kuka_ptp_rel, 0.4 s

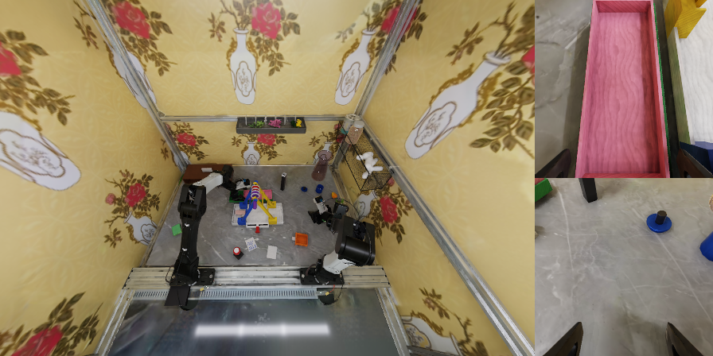R joints -22 89 26 15 -37 -35, 332 -331 47, 72 35 -59, 45 -89 3, 71. L joints -13 136 105 -48 40 72, 455 95 46, 1 -66 -75, -100 -2 0, 86. Camera -134 -53 893, 65 0 -76, 0 -100 -1

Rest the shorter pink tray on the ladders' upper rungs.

R: PTP_REL {A1 4.47, A2 10.44, A3 3.37, A4 15.08, A5 14.91, A6 15.11}
R: GRIP(69.6)
L: GRIP(85.7)
